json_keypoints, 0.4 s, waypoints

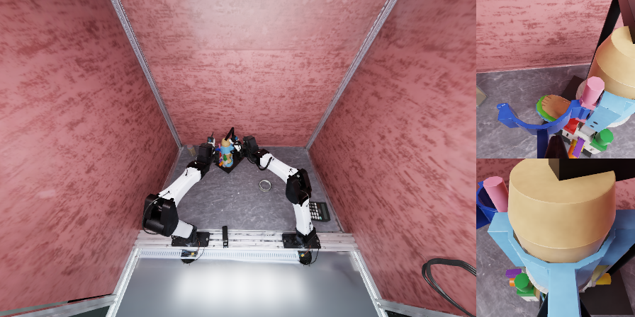R 477 91 224, 52 70 -48, 81 -59 0, 14. L 443 204 251, 88 -8 -47, -9 -100 0, 0. Camera -130 52 873, 64 0 -77, 1 -100 1
{"right": {"points": [414.3, 6.3, 281.9, 462.9, 100.9, 223.7, 490.3, 80.8, 223.9]}, "left": {"points": [337.1, 214.3, 307.2, 441.6, 194.4, 250.8, 443.5, 214.3, 250.8]}}

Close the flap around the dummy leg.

{"right": {"points": [413.7, 4.9, 279.3, 468.5, 94.2, 220.0, 484.5, 82.2, 220.2]}, "left": {"points": [379.5, 238.9, 310.7, 468.2, 202.8, 237.7, 473.8, 222.0, 237.8]}}
